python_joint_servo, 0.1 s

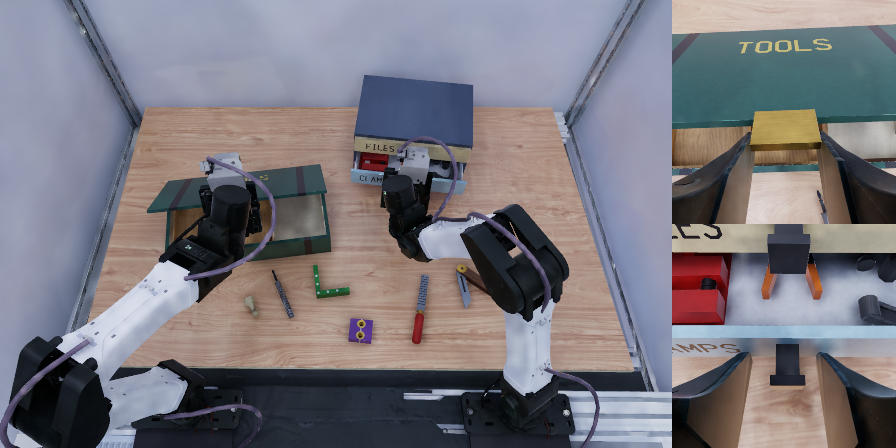R joints 32 115 58 32 38 15, 472 -123 68, 93 -13 -33, -14 -99 1, 48. L joints -28 65 44 -7 -32 -16, 338 222 190, 90 12 -42, 13 -99 0, 44. Camera -176 13 974, 52 2 -85, 1 -100 -1
right.servo_j([0.563, 2.014, 1.019, 0.560, 0.656, 0.265])
right.gripper.move(0.048)
left.servo_j([-0.488, 1.137, 0.761, -0.126, -0.556, -0.276])
left.gripper.move(0.044)

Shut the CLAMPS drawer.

right.servo_j([0.517, 2.072, 1.105, 0.570, 0.607, 0.230])
right.gripper.move(0.047)
left.servo_j([-0.545, 1.128, 0.591, -0.002, -0.619, -0.327])
left.gripper.move(0.040)
